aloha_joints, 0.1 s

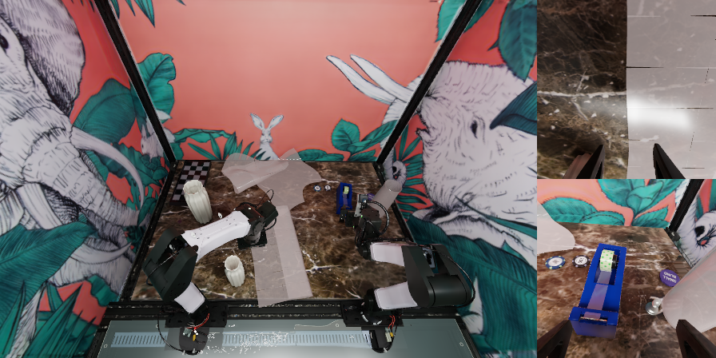R joints 4 83 20 41 14 -2, 372 -319 97, 91 -20 -36, -16 -98 14, 97. L joints -44 90 63 -58 -9 -54, 222 121 77, 15 4 -99, 17 -98 -1, 44. Camera -134 79 882, 65 -2 -76, -1 -100 2
[-0.768, 1.571, 1.093, -1.009, -0.153, -0.939, 0.45, 0.074, 1.444, 0.349, 0.715, 0.242, -0.041, 0.99]

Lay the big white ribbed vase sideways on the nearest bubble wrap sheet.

[-0.769, 1.576, 1.102, -1.010, -0.157, -0.938, 0.46, 0.074, 1.444, 0.349, 0.715, 0.242, -0.041, 0.99]
